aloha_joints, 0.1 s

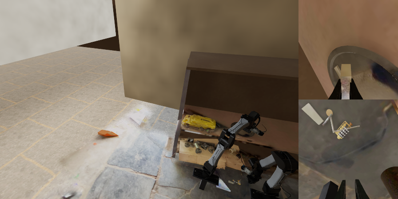R joints 22 93 21 -18 0 -27, 156 -157 109, 1 0 -100, 75 -66 1, 17. L joints -35 112 129 -67 -2 88, 405 -56 483, 54 -33 -78, -66 41 -63, 13. Camera -866 368 1417, 78 35 -53, 41 -91 0
[-0.610, 1.961, 2.243, -1.172, -0.032, 1.530, 0.14, 0.381, 1.616, 0.367, -0.313, -0.003, -0.472, 0.18]

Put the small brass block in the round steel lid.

[-0.596, 1.894, 2.075, -1.074, -0.016, 1.559, 0.00, 0.635, 1.748, 0.431, -0.255, -0.015, -0.584, 0.17]
